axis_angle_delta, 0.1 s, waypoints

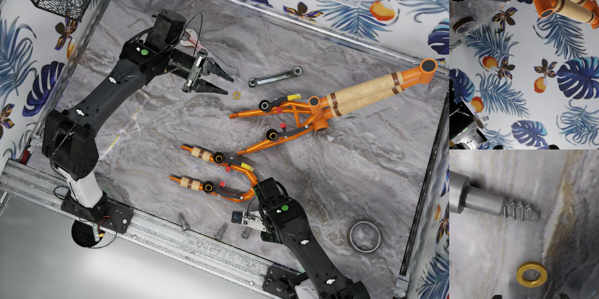R 137 -175 34, 0 -2 -100, 98 21 0, 40. L 384 61 273, -2 -98 -21, 83 -13 53, 32. Camera 15 -73 1181, 23 8 -97, 35 -94 0

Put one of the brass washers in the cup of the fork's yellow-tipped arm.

right position: 0.2 0.5 -1.7; rotation: 0.98 -0.16 -0.07 1.4; gripper: 4.0
left position: 0.0 0.0 0.0; rotation: 0.77 -0.21 0.61 0.5; gripper: 3.2
